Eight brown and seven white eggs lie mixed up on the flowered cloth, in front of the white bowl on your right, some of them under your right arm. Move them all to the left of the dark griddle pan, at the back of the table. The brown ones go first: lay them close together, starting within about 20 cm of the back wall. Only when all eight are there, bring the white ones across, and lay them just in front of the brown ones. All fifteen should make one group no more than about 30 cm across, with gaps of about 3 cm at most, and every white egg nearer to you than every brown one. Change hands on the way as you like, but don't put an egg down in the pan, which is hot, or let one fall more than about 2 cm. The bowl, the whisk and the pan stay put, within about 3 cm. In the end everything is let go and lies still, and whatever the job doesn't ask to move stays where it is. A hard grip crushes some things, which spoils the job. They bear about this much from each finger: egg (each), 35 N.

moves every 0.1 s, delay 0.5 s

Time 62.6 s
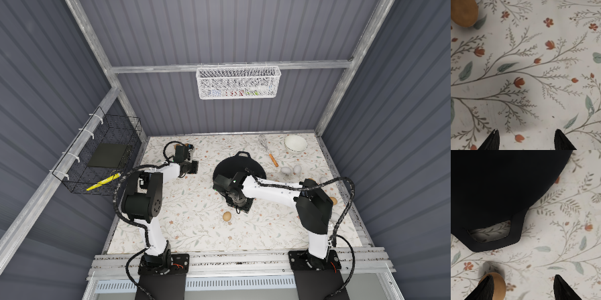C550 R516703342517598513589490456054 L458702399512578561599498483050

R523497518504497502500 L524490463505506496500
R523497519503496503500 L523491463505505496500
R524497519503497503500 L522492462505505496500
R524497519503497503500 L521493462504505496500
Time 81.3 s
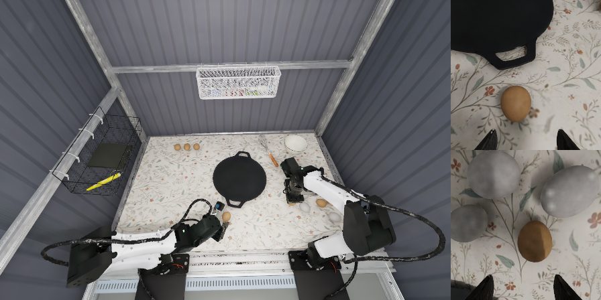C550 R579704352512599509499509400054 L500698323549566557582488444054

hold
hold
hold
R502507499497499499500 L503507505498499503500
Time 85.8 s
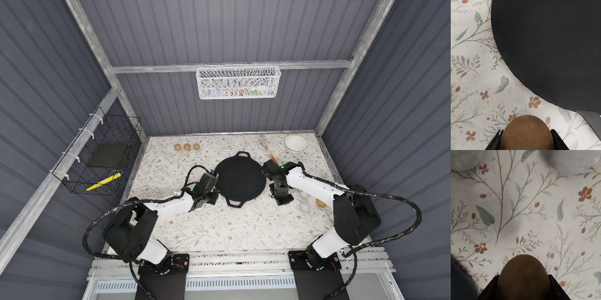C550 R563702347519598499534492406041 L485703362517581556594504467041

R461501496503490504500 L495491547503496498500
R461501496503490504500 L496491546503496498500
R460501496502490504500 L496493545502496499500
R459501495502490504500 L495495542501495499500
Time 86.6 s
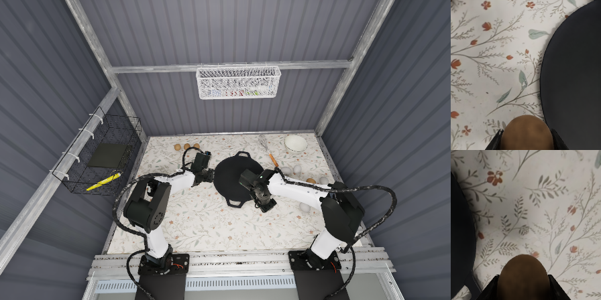C550 R542703342518598504555494417041 L478702388513580559597502476041

R459501493502487503500 L492498541500493500500
R459501493502487503500 L491498540500492500500
R460501493501487503500 L490499540499492500500
R460501493501487503500 L489499540499491500500
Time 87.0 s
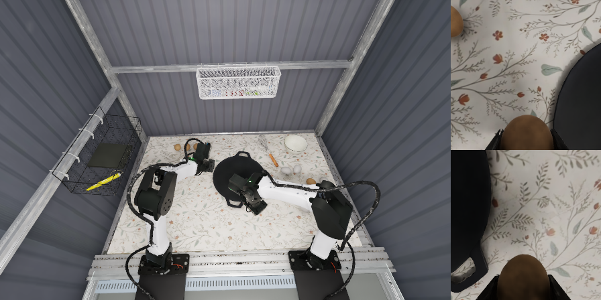C550 R530704340516598507565495424041 L478702404510579561598502481041

R461502492501487502500 L488499540499491500500
R462505491500486500500 L487501538499491501500
R465508491499487499500 L487504535498491501500
R475507493499490499500 L488505522497492501500
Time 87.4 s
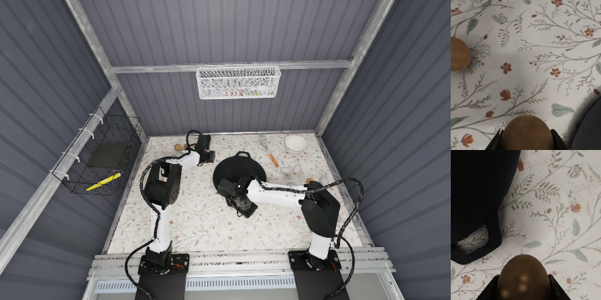C550 R520705338515598510573496432041 L477701417508578562599502485041

R484510494498492498500 L488510516497493501500
R488511494498493498500 L488512512497493502500
R487512494498494498500 L489511515498493501500
R488512493498495499500 L489510513498494501500
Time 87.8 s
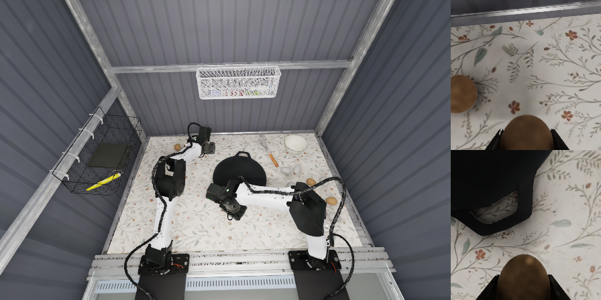C550 R506707336512599512582497442041 L476701434504578563600501492041

R490509494499496499500 L488509509498495501500
R493507495499497500500 L488507506499495501500
R493506496 L489506504500496501500
R494507496 L491505504500496501500
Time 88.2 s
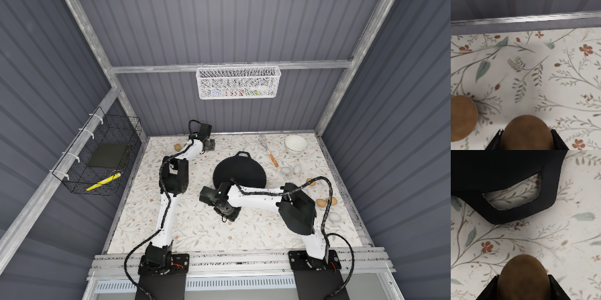C550 R501710335514598512585494448041 L475705441501579562600502496041

R494508496499498501500 L492505505500496501500
R494509496 L492505507501496501500
R495509496 L491504505501496501500
R495507496 L491501504501497500500
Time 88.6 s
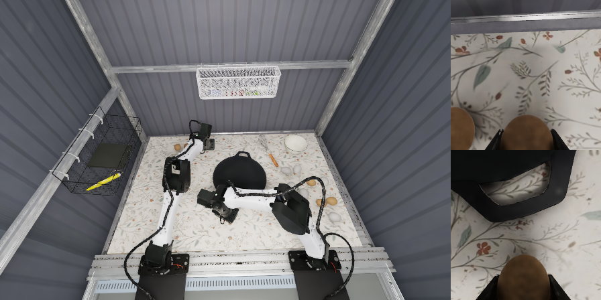C550 R500713335516598511586492450041 L474709444500580560600502498041

R495505496 L492498504501497500500
R496504495 L492498504501497500500
R496504495 L493498504501497500500
R497504495 L494498503501497500500
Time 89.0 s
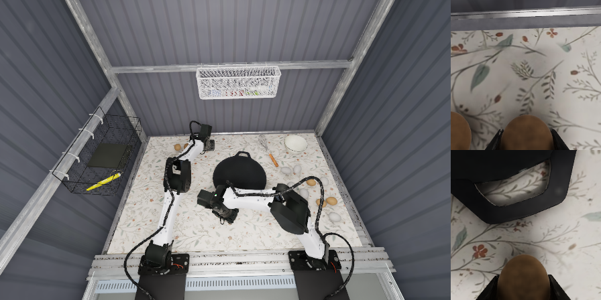C550 R500715335517598511586490450041 L473712444499580559600502499041

R498504495 L494498502
R500503496 L495498502
R501502497 L495498502
R501501499 L497498501
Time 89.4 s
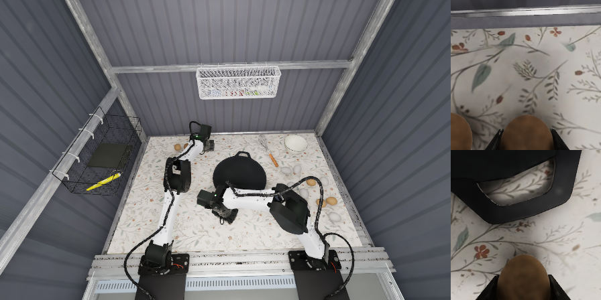C550 R500715335516598511586491451041 L473712445498580559600502499041

hold
hold
hold
hold
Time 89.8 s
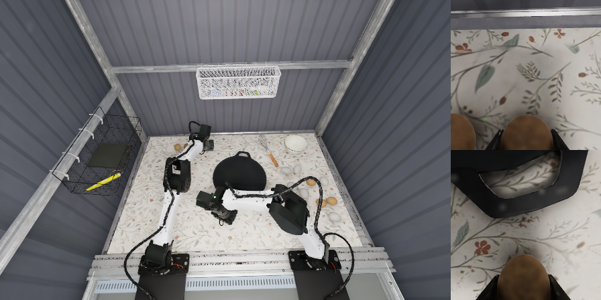C550 R499716334516598511587491452041 L472712445498580560600502501041

R501500500500500499514 L501500500500500500514
R501500500500500499514 L501500500500501500509
R500500501500500499509
hold
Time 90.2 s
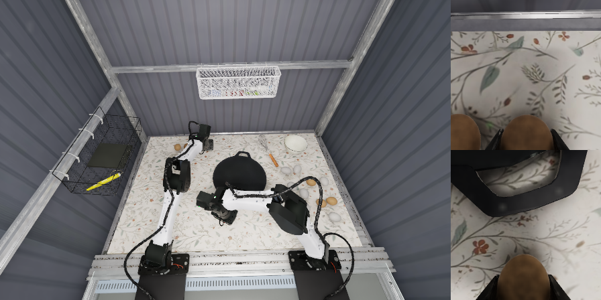C550 R499716333516598510587491452041 L471712446497580560600502502041

R499499501
R498498501
R498497501
R497486500 L501492494
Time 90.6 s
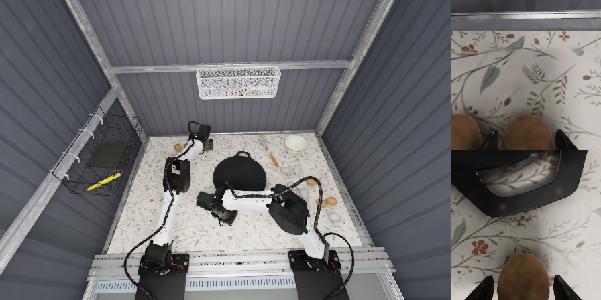C550 R499716333516598510587491452054 L471712446497580560600503502052

R497476498 L501483487
R498464496501497500500 L502474479
R502457494500495499500 L503456476503502499500
R516458498500490499500 L505451472505504498500
R528459504500487499500 L508450471507505498500
